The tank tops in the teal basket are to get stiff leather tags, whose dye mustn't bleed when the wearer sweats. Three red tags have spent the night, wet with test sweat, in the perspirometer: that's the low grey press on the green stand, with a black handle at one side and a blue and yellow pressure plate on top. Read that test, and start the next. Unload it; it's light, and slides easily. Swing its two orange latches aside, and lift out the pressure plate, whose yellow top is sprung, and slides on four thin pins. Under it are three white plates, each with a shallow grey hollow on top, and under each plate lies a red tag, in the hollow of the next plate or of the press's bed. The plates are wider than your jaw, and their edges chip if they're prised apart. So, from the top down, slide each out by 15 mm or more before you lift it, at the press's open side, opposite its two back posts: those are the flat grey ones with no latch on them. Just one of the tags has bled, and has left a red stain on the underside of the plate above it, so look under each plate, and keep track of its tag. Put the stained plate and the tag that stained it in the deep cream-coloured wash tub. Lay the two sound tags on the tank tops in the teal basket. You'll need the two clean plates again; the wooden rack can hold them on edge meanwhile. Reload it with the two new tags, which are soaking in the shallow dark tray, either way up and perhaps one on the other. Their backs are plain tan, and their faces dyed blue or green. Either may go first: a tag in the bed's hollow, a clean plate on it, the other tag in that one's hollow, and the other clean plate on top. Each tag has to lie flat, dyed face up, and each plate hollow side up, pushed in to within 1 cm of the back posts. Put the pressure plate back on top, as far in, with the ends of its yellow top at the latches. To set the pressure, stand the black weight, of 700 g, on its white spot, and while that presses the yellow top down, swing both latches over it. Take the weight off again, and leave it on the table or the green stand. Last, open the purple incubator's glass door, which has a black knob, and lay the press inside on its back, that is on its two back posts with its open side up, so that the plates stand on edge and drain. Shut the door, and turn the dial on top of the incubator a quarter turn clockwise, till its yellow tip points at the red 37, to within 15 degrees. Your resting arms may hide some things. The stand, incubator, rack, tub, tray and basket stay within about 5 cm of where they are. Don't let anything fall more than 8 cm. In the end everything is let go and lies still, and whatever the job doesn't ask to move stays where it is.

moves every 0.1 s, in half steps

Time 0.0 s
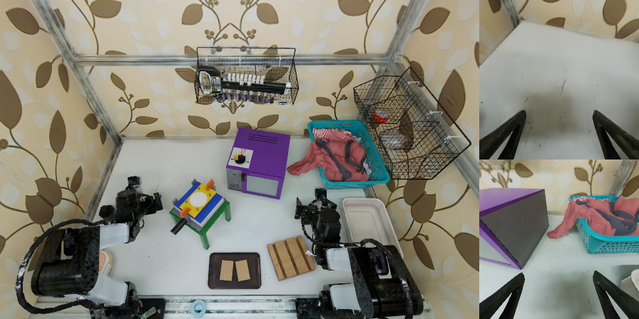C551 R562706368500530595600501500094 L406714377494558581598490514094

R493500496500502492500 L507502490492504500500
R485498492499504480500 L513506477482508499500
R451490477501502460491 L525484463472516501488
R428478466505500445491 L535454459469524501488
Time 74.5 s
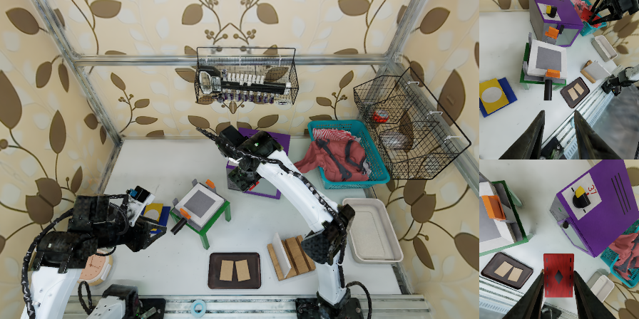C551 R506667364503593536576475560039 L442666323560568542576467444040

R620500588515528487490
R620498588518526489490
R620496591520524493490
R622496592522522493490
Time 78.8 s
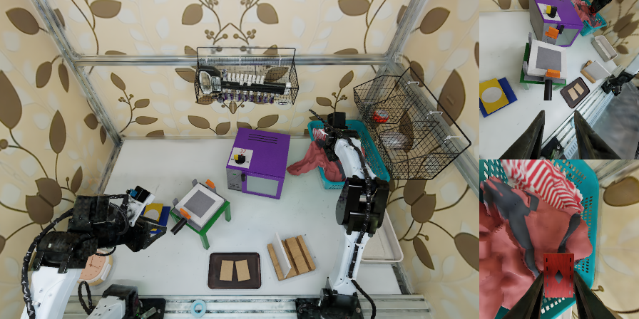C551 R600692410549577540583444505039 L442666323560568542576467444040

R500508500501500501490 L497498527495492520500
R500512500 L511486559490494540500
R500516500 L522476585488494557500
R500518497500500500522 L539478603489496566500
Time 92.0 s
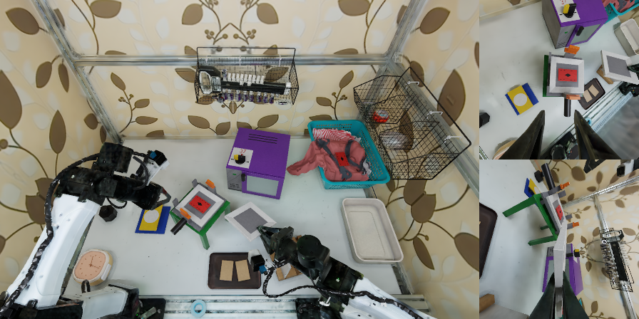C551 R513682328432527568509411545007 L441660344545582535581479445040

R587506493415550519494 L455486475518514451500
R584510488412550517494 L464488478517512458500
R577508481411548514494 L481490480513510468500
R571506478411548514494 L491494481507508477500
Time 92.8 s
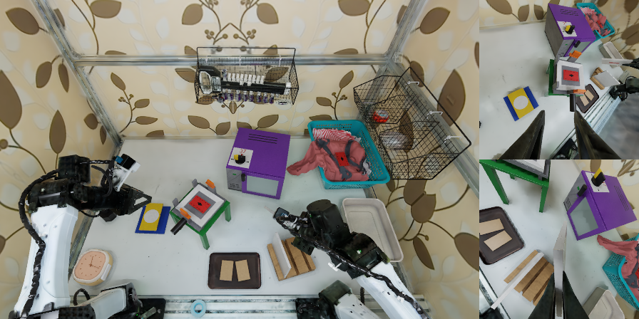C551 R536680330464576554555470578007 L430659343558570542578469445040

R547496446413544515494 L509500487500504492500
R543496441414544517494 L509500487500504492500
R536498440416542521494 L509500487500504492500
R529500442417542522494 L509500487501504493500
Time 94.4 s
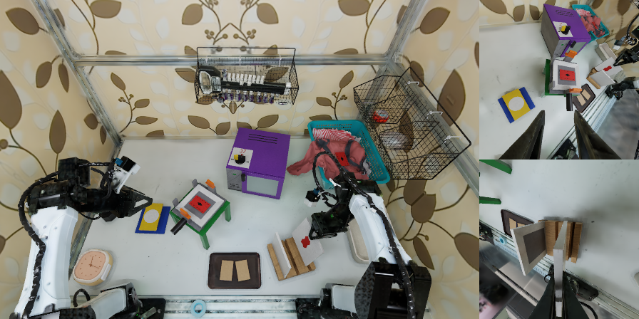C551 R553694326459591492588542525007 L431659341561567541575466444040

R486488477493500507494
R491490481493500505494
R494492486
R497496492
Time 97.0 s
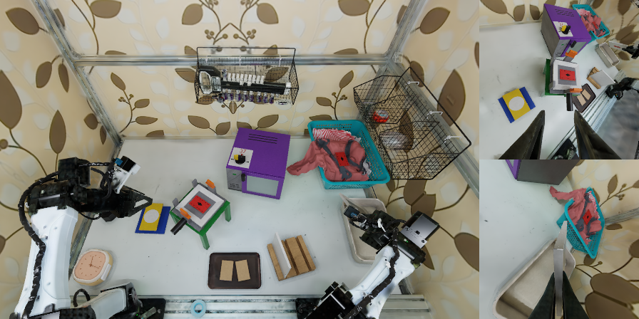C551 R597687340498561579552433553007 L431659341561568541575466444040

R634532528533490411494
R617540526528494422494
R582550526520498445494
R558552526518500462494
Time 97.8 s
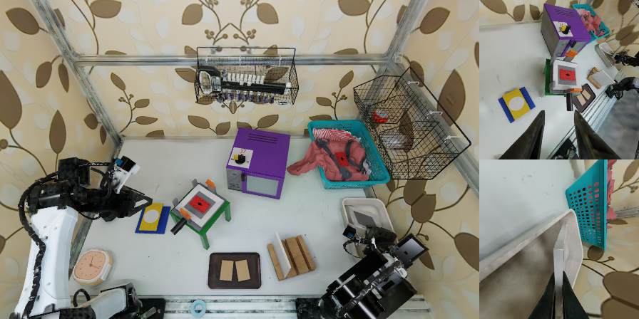C551 R610713342510554583533419549007 L431659341561568541575466444040

R517504508507502487494
R513504504502502491494
R511502502501502493494
R511502502501502493494
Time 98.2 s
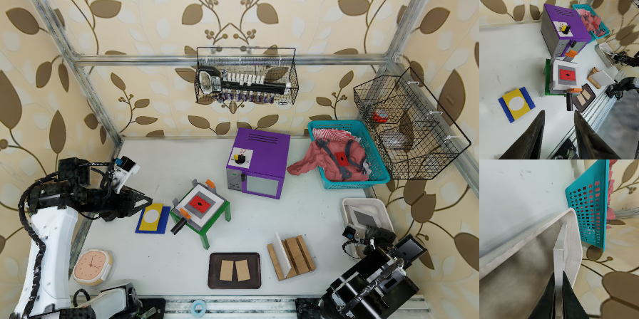C551 R611714342511553584532418548007 L431659341561568541575466444040

R511502502501502493494
R511502502501502493494
R511502502501502493494
R511502502501502493494
R510500501
R507500501
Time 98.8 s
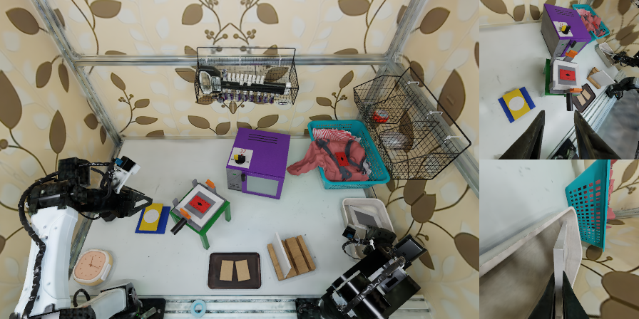C551 R611714343512553584530417547007 L431659341561568541575466444040

R507498501
R504498501
R503498500
hold
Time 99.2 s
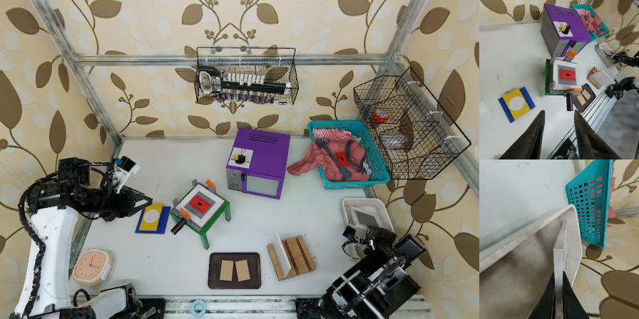C551 R612714343513553584530417547007 L431659341561568541575466444040

hold
hold
R500498500500500500540
R500498500500500500540
R500498500500500500537
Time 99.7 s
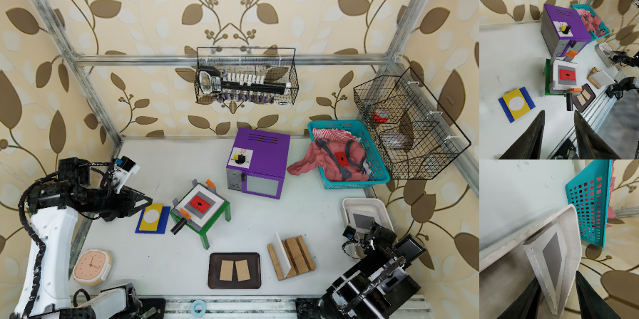C551 R612714343513553584529417547048 L431659341561568541575466444040

R500498500501500501511
R500498500501500501505
hold
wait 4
R488498486497496506500
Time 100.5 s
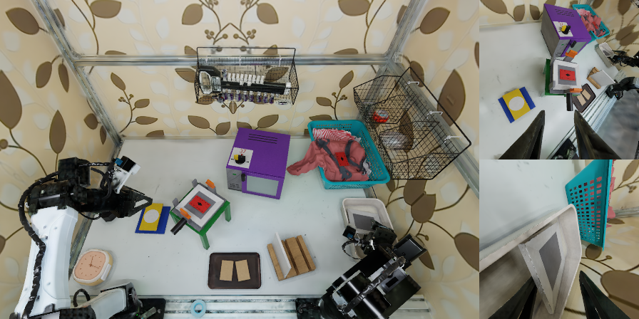C551 R612714343513553584529417547056 L431659341561568541575466444040

R476498473496494510500
R471476460493496513500
R467458456492498517500
R467422467488500519500
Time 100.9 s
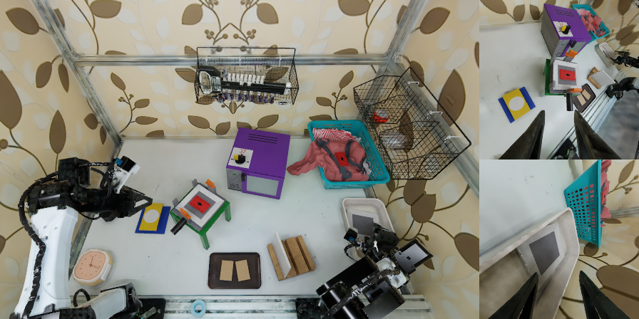C551 R610710338512553584531418548056 L431659341561568541575466444040

R469400477484504523500
R430422488472510531500
R391458489459514539500
R355492492452516546500
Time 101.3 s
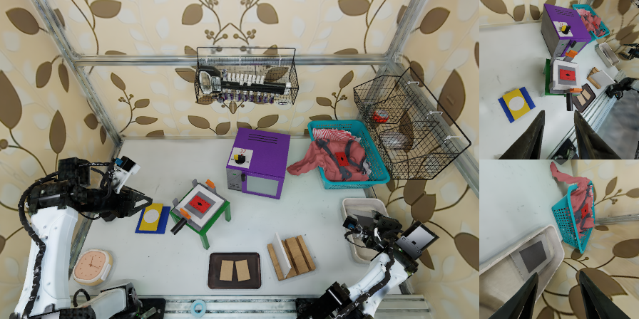C551 R599691340507559581534423554056 L431659341561568541575466444040

R359500488448520545500
R372494486451524539500
R382486484453526533500
R389480485456526527505
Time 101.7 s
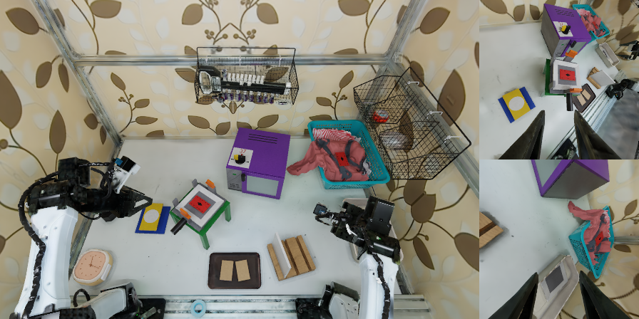C551 R575687342492571570541438567056 L431659341561568541575466444040

R392478488457528523505
R386480494458528519500
R381480497460530515500
R377478496464530510500
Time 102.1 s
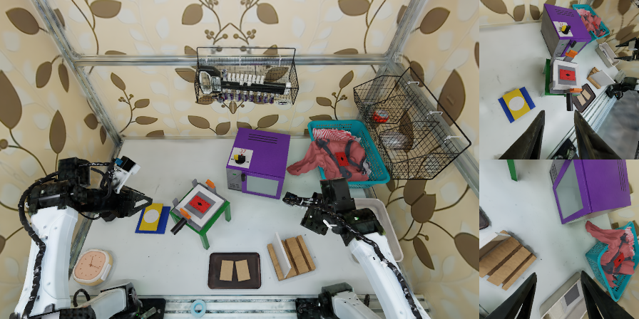C551 R546681343481583552545460580060 L431659341561568541575466444040

R378474497466532507500
R377476496471532506500
R374472496472530504500
R370472497475528504500
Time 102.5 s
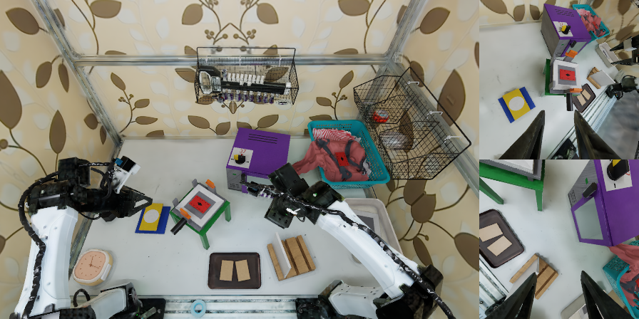C551 R520677342478590538550477584060 L431659341561568541575466444040

R366476502475526504500
R364478506478524507500
R365480512479520508500
R365486512481516509500
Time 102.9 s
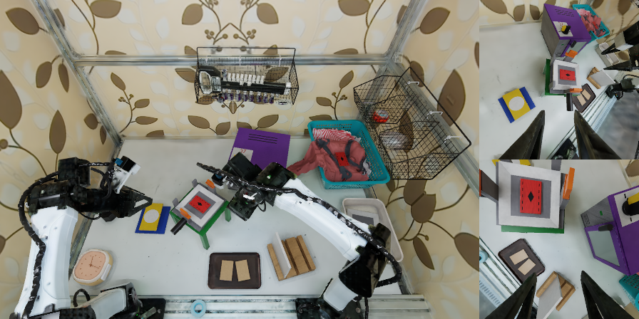C551 R494673345474592530556489582060 L431659341561568541575466444040

R363490513482514511500
R380498510485510511500
R398504507486508509500
R436506504490504505500
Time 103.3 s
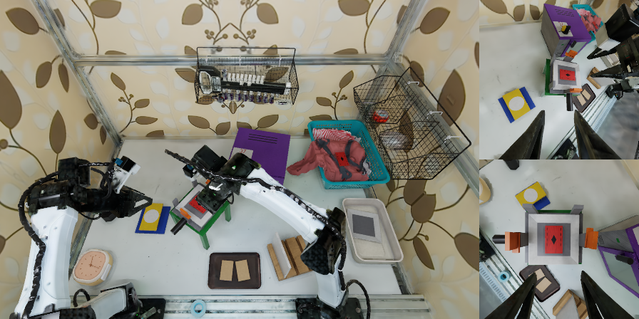C551 R472672348467591525558499581060 L431659341561568541575466444040

R459504503496502502500
R484504499
R496504499
R500506500500502494500
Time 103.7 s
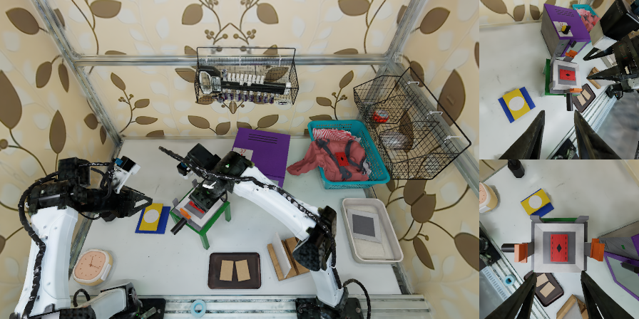C551 R469671348465590524558501581060 L431659341561568541575466444040

R501508499500502494500
R500508500500502494500
R500508500500502494500
R501508501500502494500
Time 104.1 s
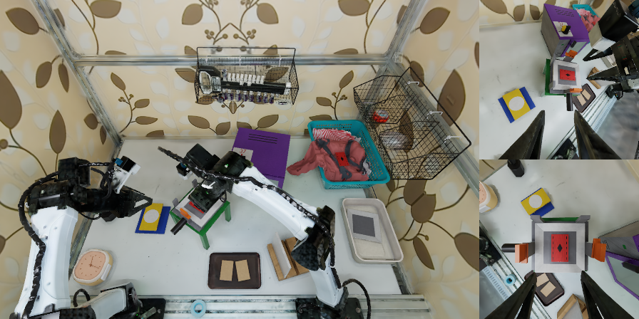C551 R468671348465591523559502581060 L431659341561568541575466444040

R503506500
R504502501
hold
R502498504
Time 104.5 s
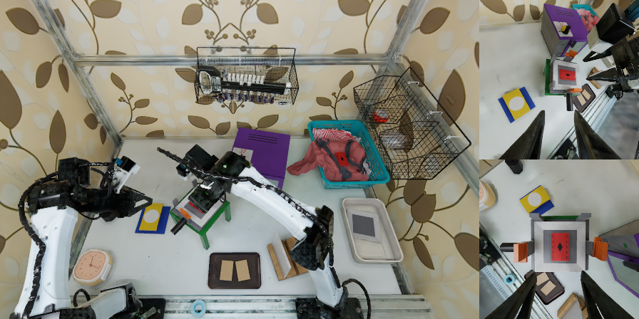C551 R469672348467592523559501581060 L431659341561568541575466444040

hold
hold
hold
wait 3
R497512503497500494500
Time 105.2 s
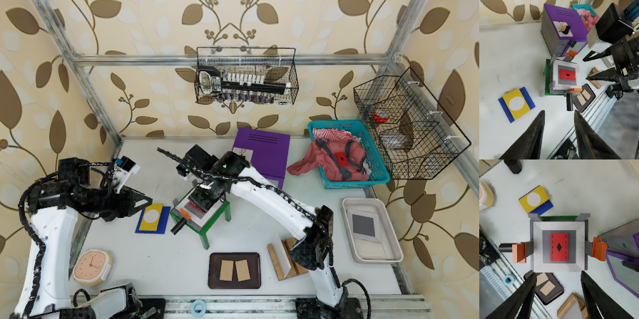C551 R469672348467592523559501581060 L431659341561568541575466444040

R495524506494500492500
R479546516491500486500
R473564524488500481500
R467568527492500488500
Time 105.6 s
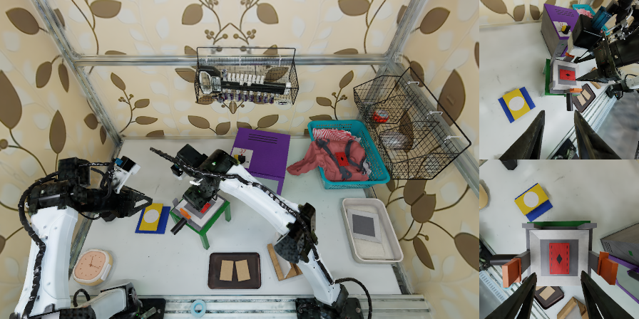C551 R463678352471594521559500581060 L431659341561568541575466444040

R474568522497500494500
R496552507497500497500
R499532504501500501500
R502506504503500503500
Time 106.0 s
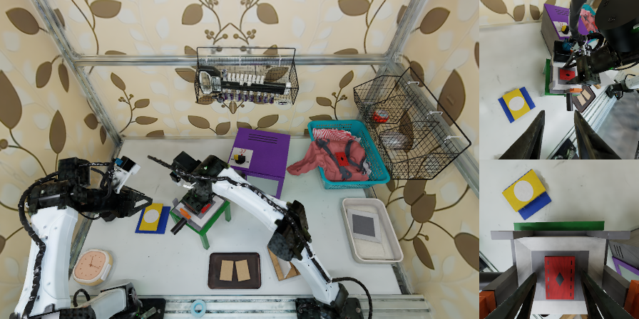C551 R462688353475595518559500581060 L431659341561568541575466444040

R506504500500500500500
R507504501
R507504501
R507504501
R507504501
R507504501
R506504500
R506504500
R504504498
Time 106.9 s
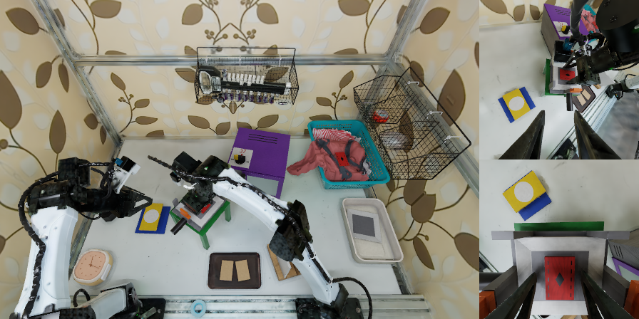C551 R462688353475595518559500581060 L431659341561568541575466444040

R506504497
R504504496
R503504497
R503504497
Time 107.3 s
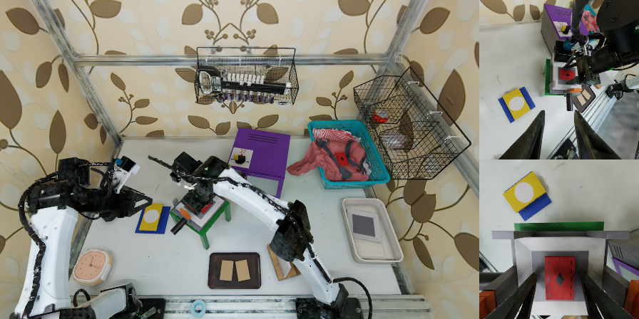C551 R462688353474595519559500581060 L431659341561568541575466444040

R504504498
R503504497
R503504497
R503504497499500499486
R504504498499500499486
R504504498500500497472
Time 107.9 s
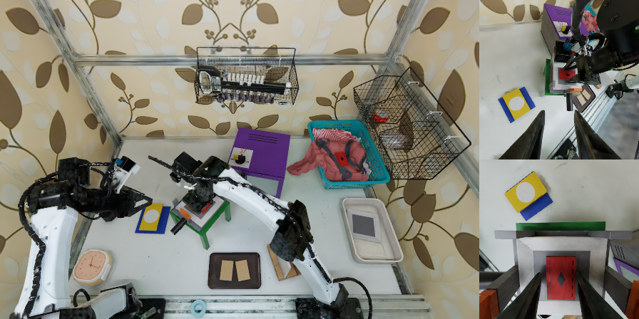C551 R461688353474595518559501581047 L431659341561568541575466444040

R506504500500502497479
R506504500500502497488
R506504503501502499488
R506490500501500499488
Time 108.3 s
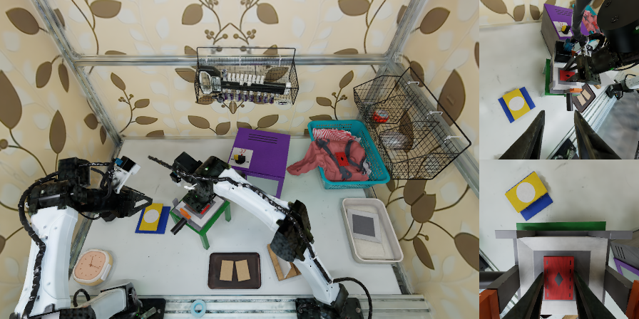C551 R461688353474595518559501581039 L431659341561568541575466444040

R506478500
R507436501512502511490
R503396503524504530490
R536384487527514533490
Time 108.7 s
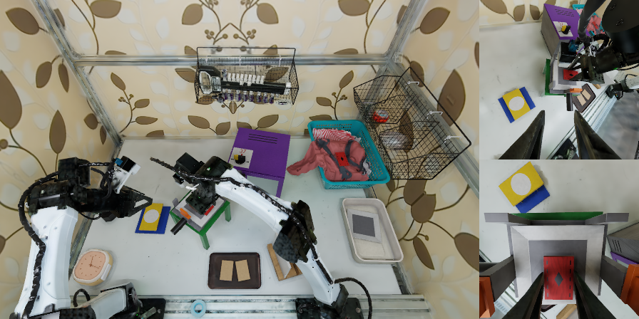C551 R467686351477596519560498580039 L431659341561568541575466444040

R574368473530524533490
R599382469527532530490
R610410468524538524490
R615448475518536519490
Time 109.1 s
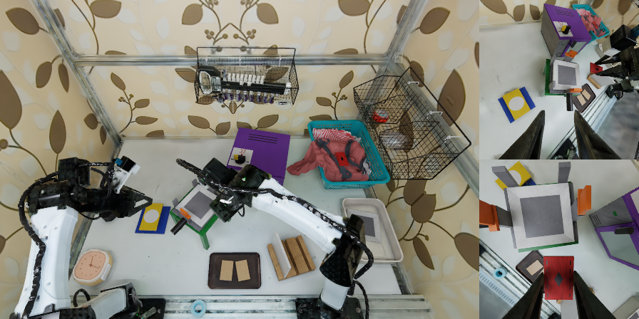C551 R487675341478593529570494572039 L431659341561568541575466444040

R615470484515536519490
R618482502514534521490
R617484512515532522490
R611488523517528526490
